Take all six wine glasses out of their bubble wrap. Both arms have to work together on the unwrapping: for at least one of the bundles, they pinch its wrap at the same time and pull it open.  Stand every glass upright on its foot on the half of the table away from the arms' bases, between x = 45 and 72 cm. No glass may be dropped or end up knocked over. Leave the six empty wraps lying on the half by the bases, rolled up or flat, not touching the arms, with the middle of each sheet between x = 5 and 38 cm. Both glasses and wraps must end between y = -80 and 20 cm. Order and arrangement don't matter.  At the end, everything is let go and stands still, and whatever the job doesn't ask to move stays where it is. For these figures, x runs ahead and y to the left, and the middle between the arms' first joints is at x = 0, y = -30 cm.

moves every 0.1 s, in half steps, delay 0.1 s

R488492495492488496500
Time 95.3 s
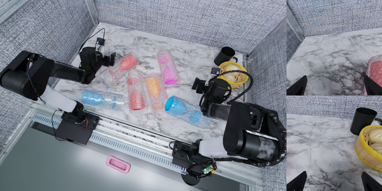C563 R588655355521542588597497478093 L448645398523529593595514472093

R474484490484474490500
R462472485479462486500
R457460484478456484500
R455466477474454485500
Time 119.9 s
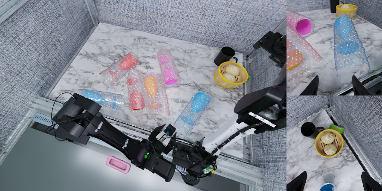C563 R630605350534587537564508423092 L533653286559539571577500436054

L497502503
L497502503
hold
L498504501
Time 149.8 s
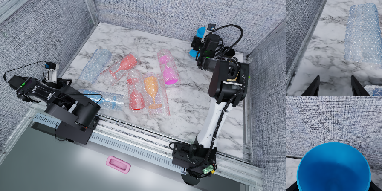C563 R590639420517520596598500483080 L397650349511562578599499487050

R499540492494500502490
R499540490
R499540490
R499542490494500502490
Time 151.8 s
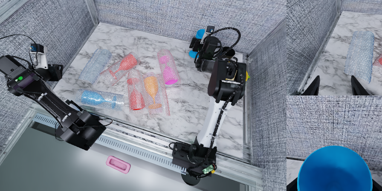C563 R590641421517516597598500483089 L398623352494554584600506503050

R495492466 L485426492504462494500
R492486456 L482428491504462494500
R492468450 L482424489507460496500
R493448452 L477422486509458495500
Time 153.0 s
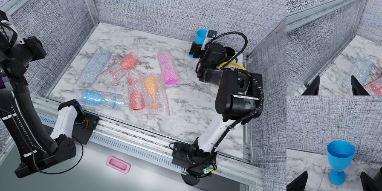C563 R580631399512516598599497489089 L398587349467542585593500536050

R432506451493478490500 L480504504500488500500
R419506438492476488500 L483502506500490500500
R434502452493480492500 L483502506500490500500
R435504454493480490500 L485502505500490500500
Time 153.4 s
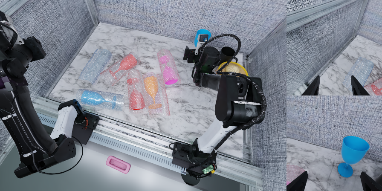C563 R570632393503519598600492499089 L397587348466542584593500537050

R433510448491478490500 L485502507500492500500
R420518435487476487500 L485502507500492500500
R437516449489480491500 L485502507500492500500
R437516449489480491500 L487502506500492500500
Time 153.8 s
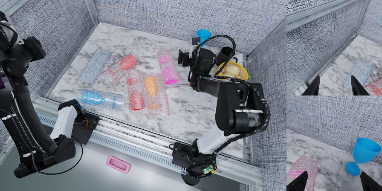C563 R560631388493520598599487509089 L397587348466542584593500538050

R438520444486480490500 L485502507500492500500
R424526432484476488500 L485502507500492500500
R440522444484480490500 L485502507500492500500
R442524443484480490491 L487502506500492500500
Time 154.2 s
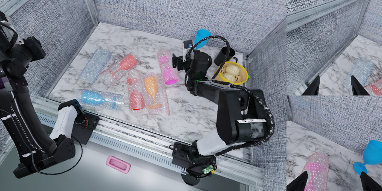C563 R549630382484522596596482520089 L397587348466542584592500538050

R442530439484480488491 L485502507500492500500
R426536427481476487495 L485502507500492500500
R443532441484480490500 L485502507500492500500
R447530439484480490492 L487502506500494500500
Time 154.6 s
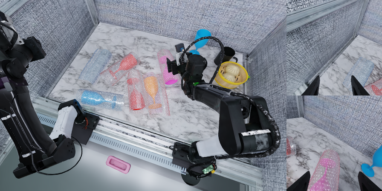C563 R539631375476526593593478530081 L397587348465542584592500538050

R448534435484480488492 L487502506500494500500
R433538423481476487500 L487502506500494500500
R450532436484480488500 L487502506500494500500
R454534435484482488493 L488502508
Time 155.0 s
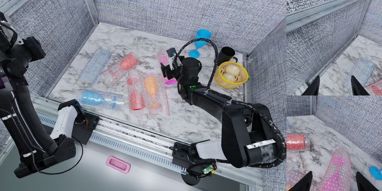C563 R530631368467530590588474541073 L397587348465542584592500539050

R453538431483482487493 L490502507
R438542419482478485500 L490502507
R456536436486484488500 L490502507
R463536436486484488492 L490502509
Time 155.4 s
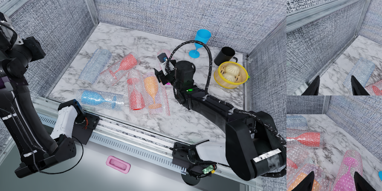C563 R520632360458533584581472551067 L397587348464542583592500540050

R462538433483484487492 L490502509
R447538420482480485500 L490502509
R463534436485486486500 L490502507
R469538436484488484493 L488502508
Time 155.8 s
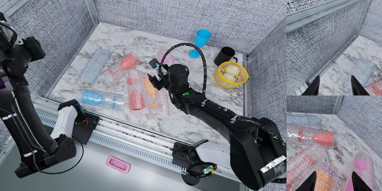C563 R510632351450537578573470561060 L397587348464542583592500540050

R468538435484486484493 L490502507
R454534422484482482500 L492500507
R470528438487486485500 L492500507
R470528440487488485500 L492500507
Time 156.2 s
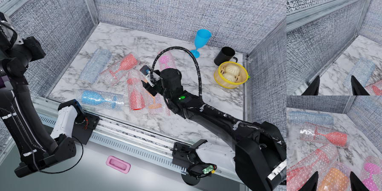C563 R502634343445543571565469569053 L396587348464542583592500540050

R468526439489486485500 L492500507
R453520427489480485500 L492500507
R470512445492486488500 L492500507
R473512448494486487500 L492500507
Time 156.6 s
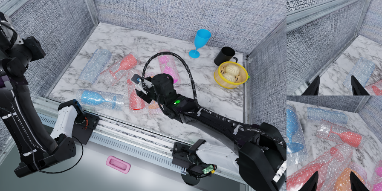C563 R493637333440549563555468577053 L396587348464543583592500539050

R470518445493484485500 L493500504
R456524430492478482500 L493500504
R470522447493484485500 L493500504
R477536449493484483500 L491500505
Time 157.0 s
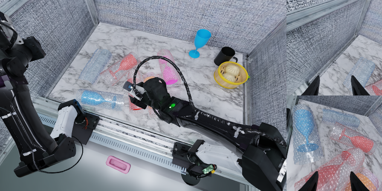C563 R486637325435552556545467583053 L396587348464543583592500539050

R478552446491482480500 L491500505
R471562436491478478500 L493500504
R479554448491482480500 L493500504
R488548457493486483500 L494500506
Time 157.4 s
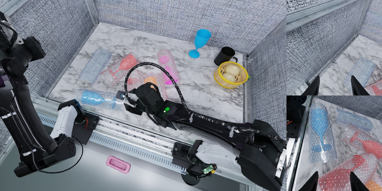C563 R480642317433557548533466588053 L396587348464543583592500539050

R495544464493488485500 L493500504
R494544462493488485500 L493500504
R497544465494488487500 L493500504
R500542468496490487500 L494500506
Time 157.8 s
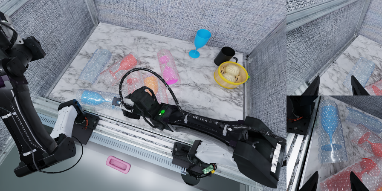C563 R477646312433560542526466590053 L396587348464543583592500539050

R504538473496492489500 L493500504
R504536473494492489500 L491500505
R505536475494494489500 L493500504
R505538475494494489500 L494500506
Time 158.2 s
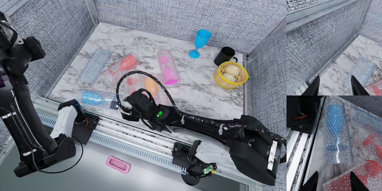C563 R475648310433562540521465591053 L396587348464543583592500539050

R504536473494492489500 L493500504
R508532479495494491500 L491500505
R510526484496496493500 L493500504
R510524484496498493500 L494500506
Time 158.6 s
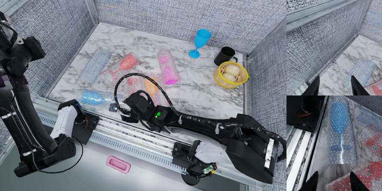C563 R474650308433564538519465592053 L396587348464543583592500539050

R512524484494498494500 L494500506
R512526484494498494500 L491500505
R512524486494498494500 L491500505
R512524486496498493500 L493500504
R512524486496498493500 L493500504
R512524486494498494500 L493500504
R512526486494498494500 L493500504
R512526486494498494500 L493500504
R512526486494498494500 L494500506
R512526486494498494500 L494500506
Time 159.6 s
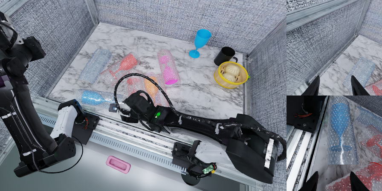C563 R474650308433563538518465592053 L396588348464543583592500539050

R512526486494498494500 L495500504
R512526486496498493500 L495498504
R511520488496498493500 L495498504
R506512492 L495498504
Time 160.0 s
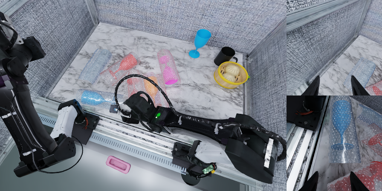C563 R475652307433565537517465592053 L396588349464543583592500540050

R504508494 L495498504
R504508494 L495498504
R504508494 L495498504
R504508494 L497498503
R504508494 L497498503
R504506494 L497498505
R505506496 L497498505
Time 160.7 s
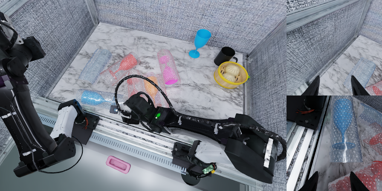C563 R475652307434565536517466592053 L396588348464543583592500540050

R503504497 L497498503
L495498504
L495498504
R491522505 L497498505
R482540508 L497498505
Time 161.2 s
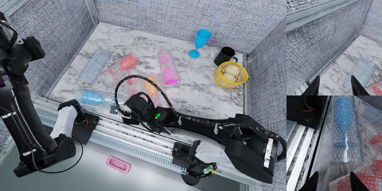C563 R475653306434566536516466593053 L396588348464543583592500540050

R473554513 L497498505
R466550517 L495498504
R461530521505502509500 L495498504
R459520524505502509500 L497498505
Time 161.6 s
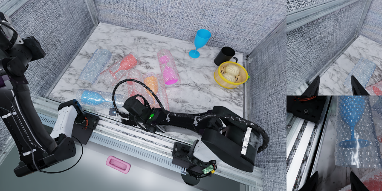C563 R472663307436569534514467593053 L396588348464543583592500540050

R466522526502504506500 L497498505
R469524527 L497498505
R476524523 L497498503
R483522518 L497498503
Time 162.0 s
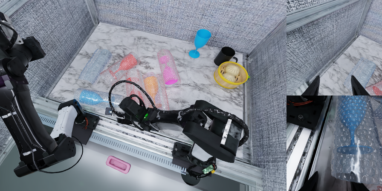C563 R466666310433566535515466593053 L396588348463543583591500540050

R492516513 L497498503
R495508512 L499500503
R495500512501504502462
R495496512501504502462
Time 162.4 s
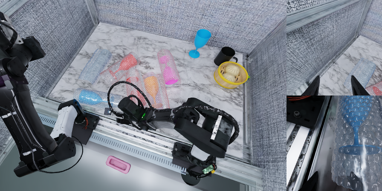C563 R465669310434567534514466593044 L396587349463542583591500540050

R495494512501504502480
R495492512 L497500503
R495492512
R495492512
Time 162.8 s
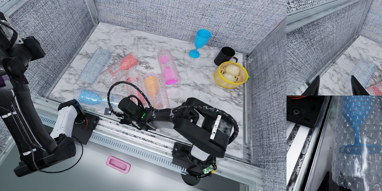C563 R465670310434567534514466593016 L396587349463542583591500540050

R495492512501504504484
R495492512501504504484
R495492510501504504495
R495492510
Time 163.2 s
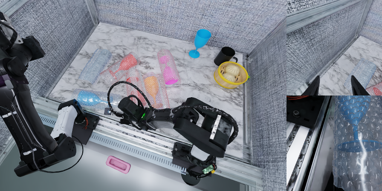C563 R465670310434567534514467593001 L395587349463542583591500541050

R495494510
R495494510
R497494509
R497492509
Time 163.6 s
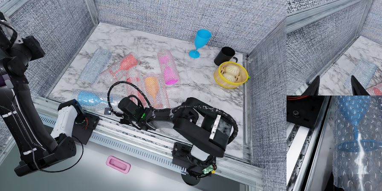C563 R465670310434567534515467593001 L395587349463542583591500541050

R497492509
R497492509
R498472513
R497450518
R498430520
R500414521
R502406520
R501406516
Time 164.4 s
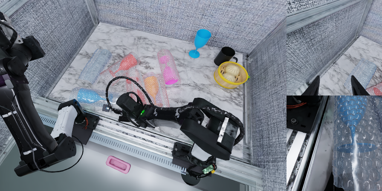C563 R464663313435568535516467593001 L395587349463542583591500541050

R501406510
R501406508
R502404506
R506406504
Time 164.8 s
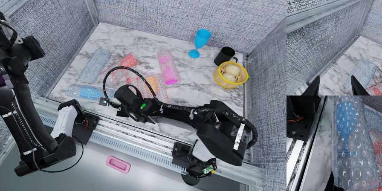C563 R464651315435567536517467593001 L395587349463542583591500541050

R509406503502496506499
R511404503503494510499
R509396501504490518499
R506388500506488525499
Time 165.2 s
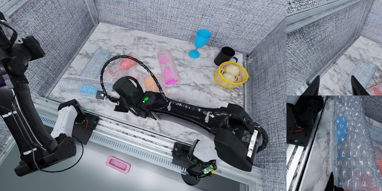C563 R464639316432564536517467593001 L395587349463542583591500541050

R503412497505490522499
R501440496503492516499
R500464494502494508499
R501474496502496506499
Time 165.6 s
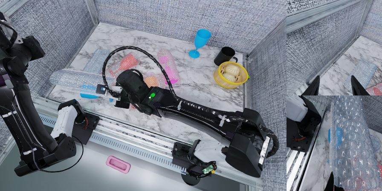C563 R464629317426558534517467593001 L395587349463542583591500541050

R501474497504496505499
R502472499504496505499
R502472499504498505499
R503472501504498505499
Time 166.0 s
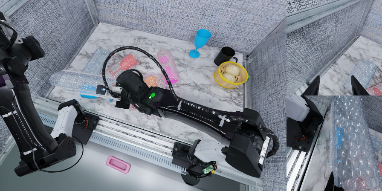C563 R464630316426559533516468593001 L395587349463542583591500541050

R501470502504498507499
R501470502504498507499
R501470502504498507499
R501470502504498507499
R501470502506498506499
R501470502506498506499
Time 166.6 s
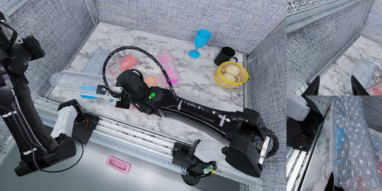C563 R464630316426559532516468594001 L395587349463542583591500541050

R500472500506498506499
R500470500504500507499
R500472500504500507499
R500472500504500507499
R501472502504500507499
R500472500504500505499
R500472500504500507499
R501472502504500505499
R500474500504498505499
R500474500504500505499
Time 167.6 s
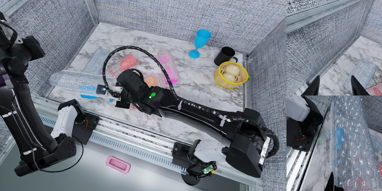C563 R464629316426559533516468593001 L395587349463542583591500541050

R500476500504500505499
R500476500504500505499
R500478500504500505499
R522456497504512505499
R544434492506526506499
R551428494506532506499
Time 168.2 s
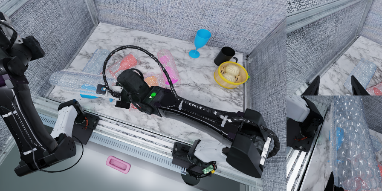C563 R465628316426558534517468593001 L395587349463542583591500541050

R563430492504540507499 L501520497493494490500
R572450494501544502499 L503538495485488480500
R566470496497542499499 L504544492482488476500
R577472498497546499499 L502556487476482472500
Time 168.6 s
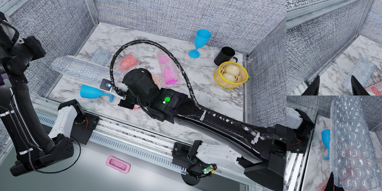C563 R473615315430553547533466588001 L396590350464546581591497542050

R586474500498550501499 L503560478473476469500
R571480500500542500499 L503546478479480475500
R578482502501546502499 L505548477476476472500
R586488506500552500499 L507550475476472470500
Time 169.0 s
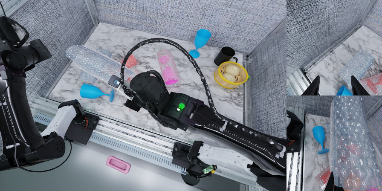C563 R482610314440552560550466580001 L397598349466560573587490548050

R597494509499558498499 L513560475470470466509
R604494509500562500499 L517566474467468464509
R606496510502564499499 L520566470467466464513
R607498512502566499499 L524564469467466464508
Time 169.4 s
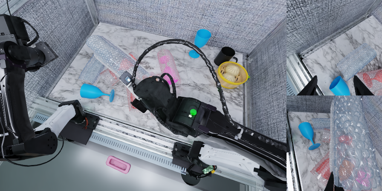C563 R494608315455552572568467566001 L399608349471575559579484559060

R607500512502566499499 L526566469466464467513
R607498512504568499499 L528570468464464465509
R606492510504566501499 L534572468462464466513
R606488508507566502499 L536572467461466464508
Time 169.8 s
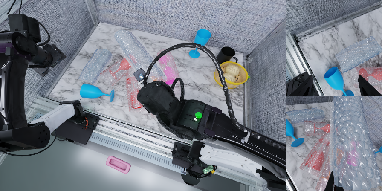C563 R507609317478554581583467544001 L403617348477587543566481573076

R607490507507566502499 L542570468461466464512
R611494506506566500499 L546568466461466464508
R613498506506566500499 L550566467461468464508
R614502503506568498499 L552562466461468464500
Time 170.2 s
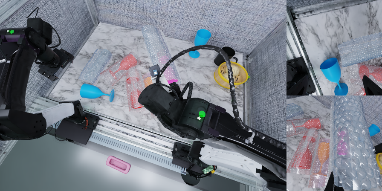C563 R520608318500554584593469519001 L408628347487596525551485585090

R614504501508566498499 L552560466461468464500
R613504497508566498499 L554556466461468464500
R614504495508564498499 L556554465459468465500
R613504491510564497499 L556552465459468465500
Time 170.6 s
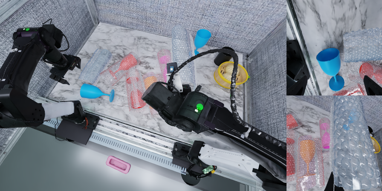C563 R535611319525555580595471490001 L415638345502600507536493593093

R610506488509562495499 L557548463459468465500
R607508487508560493499 L559544460460468467500
R603512486508560491499 L543526465469476476500
R600514485509558489499 L529508472478484484500
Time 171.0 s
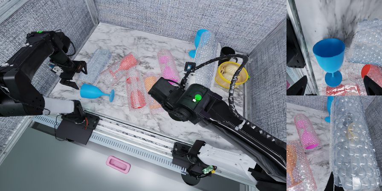C563 R549614318546556569588474461001 L422647343517598492522505597093

R596520484506558487499 L517496476487490492500
R595524482506556486499 L511494475488494495500
R591524483505556484499 L509494474486496496500
R587526483503554482499 L508494472487498498500
